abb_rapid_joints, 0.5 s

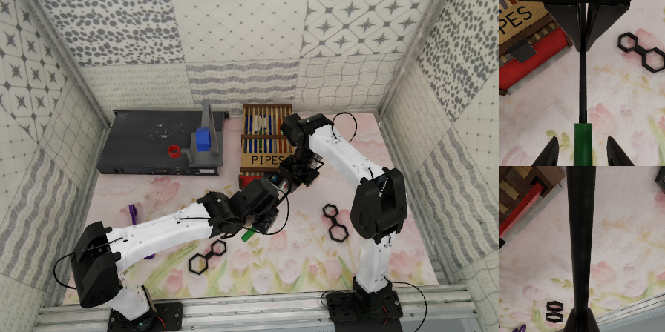R joints 24 111 101 -83 -12 67, 313 -131 140, -14 17 -98, -69 -72 -3, 8. L joints -62 91 73 -34 -12 -14, 231 -50 172, 45 -44 -78, -69 -72 1, 41. Camera -138 5 928, 57 -1 -82, -5 -100 -2
T_ROB_R: MoveAbsJ [23.5,110.6,101.4,-83.0,-11.5,67.3], vmax, fine, tool0;
T_ROB_R: g_MoveTo 8.0;
T_ROB_L: MoveAbsJ [-62.1,90.6,72.7,-34.1,-12.3,-14.0], vmax, fine, tool0;
T_ROB_L: g_MoveTo 40.9;

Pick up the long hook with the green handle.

T_ROB_R: g_MoveTo 0.0;
T_ROB_L: MoveAbsJ [-61.6,93.0,71.4,-30.6,-11.9,-13.0], vmax, fine, tool0;
T_ROB_L: g_MoveTo 40.2;
